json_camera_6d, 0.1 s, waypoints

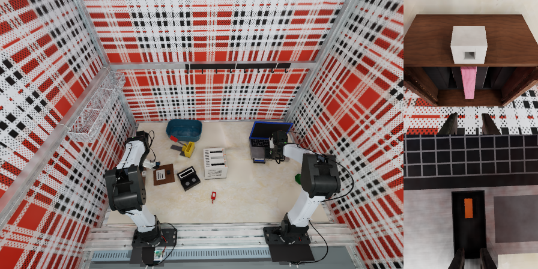R 415 128 1017, 4 25 97, 100 6 -6, 15. L -360 184 863, -50 61 62, 14 76 -63, 24. Camera 896, 0 -65 -76
{"right": {"position": [0.415, 0.128, 1.017], "rotation": [0.071, -0.967, 0.243, 0.997, 0.058, -0.060], "gripper": 0.015}, "left": {"position": [-0.360, 0.184, 0.863], "rotation": [0.855, 0.232, 0.464, 0.137, 0.761, -0.634], "gripper": 0.024}}

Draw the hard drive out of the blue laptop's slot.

{"right": {"position": [0.414, 0.099, 1.003], "rotation": [0.050, -0.983, 0.176, 0.998, 0.042, -0.048], "gripper": 0.014}, "left": {"position": [-0.360, 0.184, 0.862], "rotation": [0.853, 0.234, 0.466, 0.139, 0.759, -0.636], "gripper": 0.023}}
